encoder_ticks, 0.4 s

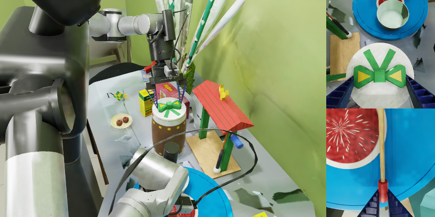R joints -13 -68 29 -130 -59 89 -42, 195 -291 86, -3 0 -100, 6 -100 0, 15. L joints -41 57 -24 -121 86 81 117, 321 78 241, 3 -57 -82, -100 -6 1, 84. Camera 169 -611 851, 14 73 -67, 98 -19 0
1899,1275,2377,565,1373,3064,1569,15,1577,2693,1771,668,3023,2968,3384,84

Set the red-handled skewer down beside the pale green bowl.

1898,1282,2399,579,1391,3048,1569,45,1577,2693,1771,668,3023,2968,3384,70
